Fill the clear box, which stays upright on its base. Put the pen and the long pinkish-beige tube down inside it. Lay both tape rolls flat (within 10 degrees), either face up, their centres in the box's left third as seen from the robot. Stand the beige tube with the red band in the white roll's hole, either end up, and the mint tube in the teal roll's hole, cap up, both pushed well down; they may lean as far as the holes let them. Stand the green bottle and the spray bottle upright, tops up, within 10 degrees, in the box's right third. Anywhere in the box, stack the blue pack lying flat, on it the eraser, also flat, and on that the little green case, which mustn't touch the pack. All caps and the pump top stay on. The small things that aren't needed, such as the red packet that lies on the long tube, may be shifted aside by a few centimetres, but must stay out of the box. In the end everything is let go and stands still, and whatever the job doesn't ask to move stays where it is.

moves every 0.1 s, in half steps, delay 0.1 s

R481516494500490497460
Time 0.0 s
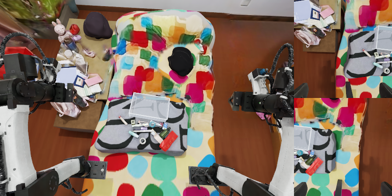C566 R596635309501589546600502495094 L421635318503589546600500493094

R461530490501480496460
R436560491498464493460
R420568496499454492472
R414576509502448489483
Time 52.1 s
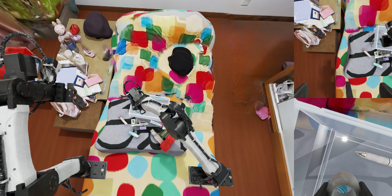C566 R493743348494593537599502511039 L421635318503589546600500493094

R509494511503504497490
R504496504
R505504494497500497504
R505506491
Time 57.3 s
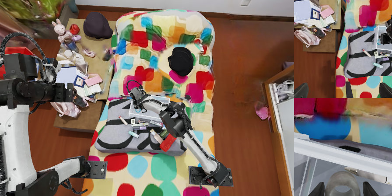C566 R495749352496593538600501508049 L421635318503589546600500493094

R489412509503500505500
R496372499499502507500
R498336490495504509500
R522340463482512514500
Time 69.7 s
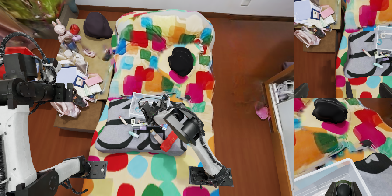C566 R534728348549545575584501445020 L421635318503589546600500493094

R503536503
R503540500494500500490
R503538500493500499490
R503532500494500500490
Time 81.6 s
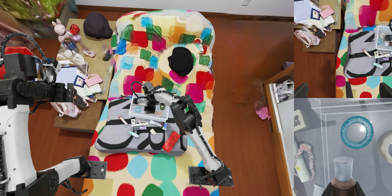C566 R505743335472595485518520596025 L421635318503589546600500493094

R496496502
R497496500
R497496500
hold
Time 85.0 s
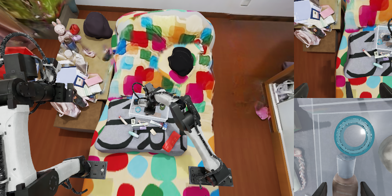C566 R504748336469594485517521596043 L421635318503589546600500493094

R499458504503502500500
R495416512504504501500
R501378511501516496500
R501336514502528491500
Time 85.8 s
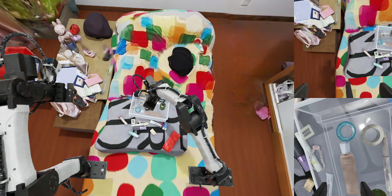C566 R507725337474596492546520586043 L421635318503589546600500493094

R542454462513590474500
R534464471521592479500
R526466486532594485500
R524468497539594489500
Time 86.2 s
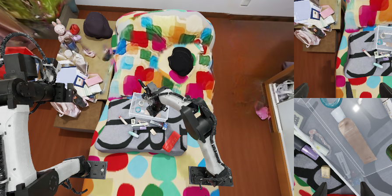C566 R517726324489599496580511559043 L421635318503589546600500493094

R523468499544594493500
R523470501547594496500
R521472500550594501500
R521474503554594505500
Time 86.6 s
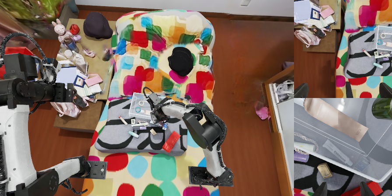C566 R524729315500600509598498520043 L421635318503589546600500493094

R519484503557590511500
R514492505559586515500
R510510506553570515500
R506524508548558516500
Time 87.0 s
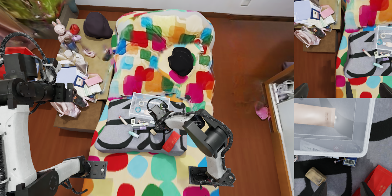C566 R532735306509597522598496481043 L421635318503589546600500493094

R503532511536534508500
R506544505520516499500
R502530510514506496500
R498506514514502496500
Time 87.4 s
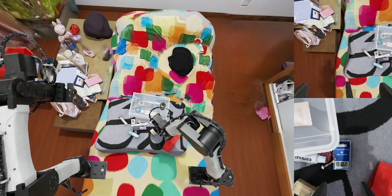C566 R534744304511596525595498468043 L421635318503589546600500493094

R493488520517500499500
R493484520517500499500
R495484517515500498500
R497484516514500496500
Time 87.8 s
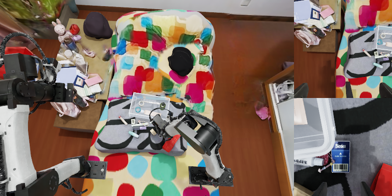C566 R534744304510596527595499468043 L421635318503589546600500493094

R495486514513500498500
R497486513510500498500
R496488510508502499500
R496490507
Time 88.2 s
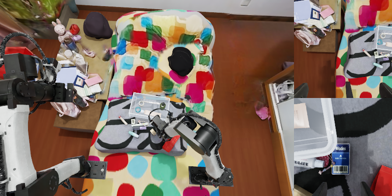C566 R534743305512594531595498468043 L421635318503589546600500493094

R495490506
R496492504
R495494503
R497496500
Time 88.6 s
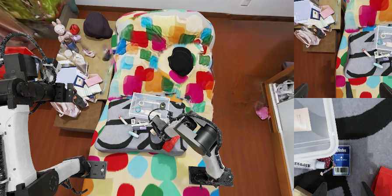C566 R534742306512594533595499468043 L421635318503589546600500493094

hold
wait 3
R497512503499500501494
R496522504500500503494
R497530503
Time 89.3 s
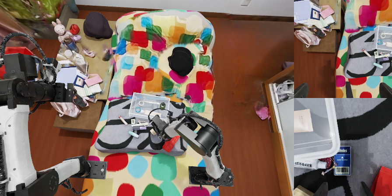C566 R533742306511594534595500467038 L421635318503589546600500493094

R501538499
R507542493494500498500
R509544490493500496500
R509538490493500496500
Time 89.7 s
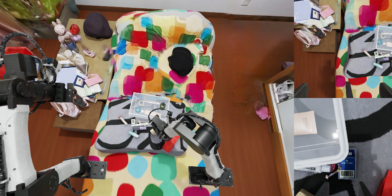C566 R533744307510593535595502467038 L421635318503589546600500493094

R507534493494500498500
R508530499494500498500
R510526506494500498500
R510526504494500498500
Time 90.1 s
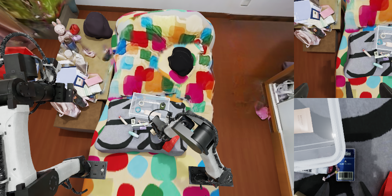C566 R533746307510593534595501467038 L421635318503589546600500493094

R506524502494500498500
R506524502494500498500
R506524502494500498500
R507524501494498498500
R507524501494498498500
R507518501
R501510501
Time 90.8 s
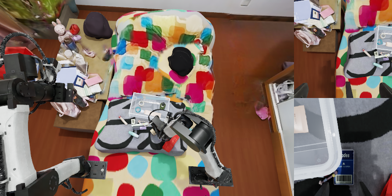C566 R534748307512594533594500467038 L421635318503589546600500493094

R497504500
R497502500
hold
hold
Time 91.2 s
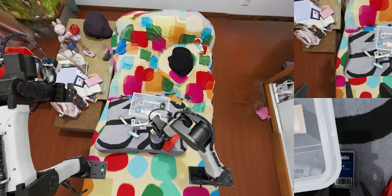C566 R534748307511594532595500468037 L421635318503589546600500493094

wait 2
R502502504
R502506507
R502504507
R500502503
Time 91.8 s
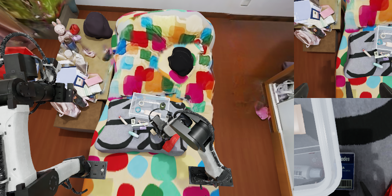C566 R534749308511594532595499468037 L421635318503589546600500493094

hold
hold
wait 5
R499498501501500499480
R499498501501500499480
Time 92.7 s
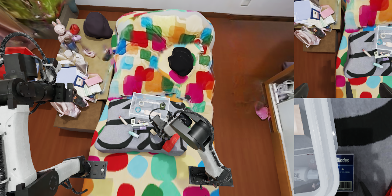C566 R534749308511594532595500468028 L421635318503589546600500493094

R499498501501500499490
R503500500501502499493
R503500500501502499493
R504500498501502499493
R504472490501498501490
R503444479503496503490
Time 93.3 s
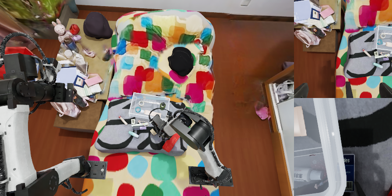C566 R534749308511594532595500468026 L421635318503589546600500493094

R508398475500494500490
R504360477497490497490
R507352474487474494490
R519366458475456483490
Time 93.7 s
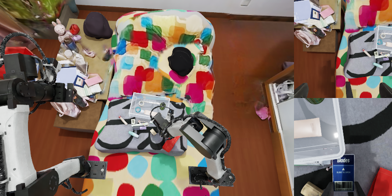C566 R533731309507593536596505471026 L421635318503589546600500493094

R506410478468434482490
R485440508465418485490
R469476534470408492490
R466500545473404497490
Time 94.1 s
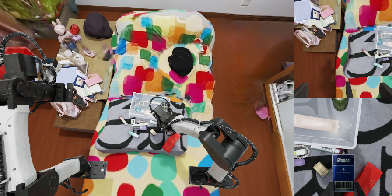C566 R529717313501595530600498503026 L421635318503589546600500493094

R468524533476400497490
R469528529479400500490
R464520532485398505490
R457514539488398511490
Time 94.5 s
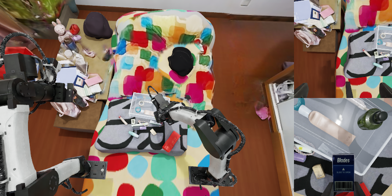C566 R525721322491597521589498546026 L421635318503589546600500493094

R457512539492398512490
R458514538494400513490
R458514535497400516490
R457516537498402517490
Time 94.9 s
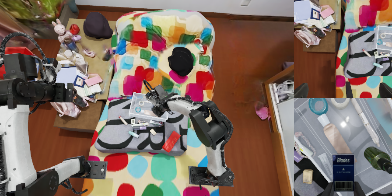C566 R519724333480597515559500581026 L421635318503589546600500493094

R456518544502410518490
R454522552507416519490
R456548549507440517490
R460574545504462514490
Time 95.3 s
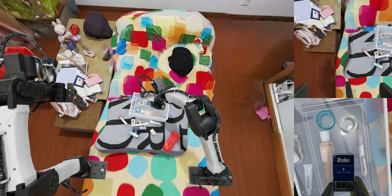C566 R513728345469594512525496597026 L421635318503589546600500493094

R477586514495480509490
R488582495491490508490
R491544492492494509490
R485512502498496511490
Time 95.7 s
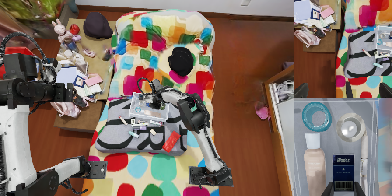C566 R513743345471596506519500598026 L421635318503589546600500493094

R482494508499496513490
R482490508499496513490
R485492505499496513490
R486496501498498511490
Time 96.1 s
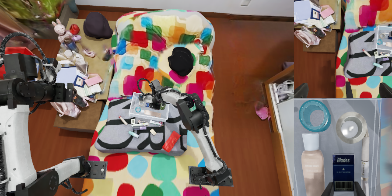C566 R512742346470595506518499598026 L421635318503589546600500493094

R490498499498498509490
R493500499498498506490
R496500499
hold
